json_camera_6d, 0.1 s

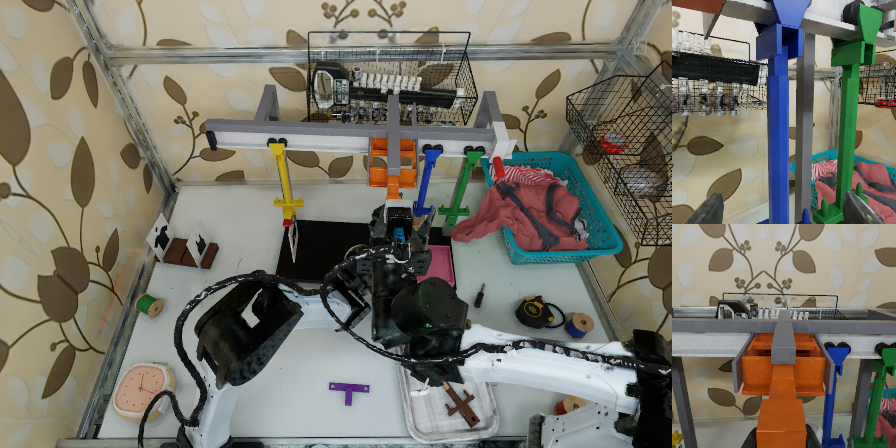R 87 -17 611, 7 -86 51, 100 4 -6, 22. L 156 -36 785, 54 -80 25, 82 43 -37, 68. Camera 881, -2 -62 -78
{"right": {"position": [0.087, -0.017, 0.611], "rotation": [-0.033, -0.508, -0.861, 0.997, 0.042, -0.063], "gripper": 0.022}, "left": {"position": [0.156, -0.036, 0.785], "rotation": [-0.190, -0.409, -0.893, 0.820, 0.434, -0.373], "gripper": 0.068}}

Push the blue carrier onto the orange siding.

{"right": {"position": [0.087, -0.017, 0.611], "rotation": [-0.032, -0.508, -0.861, 0.997, 0.042, -0.062], "gripper": 0.017}, "left": {"position": [0.165, -0.050, 0.796], "rotation": [-0.182, -0.412, -0.893, 0.824, 0.431, -0.367], "gripper": 0.068}}
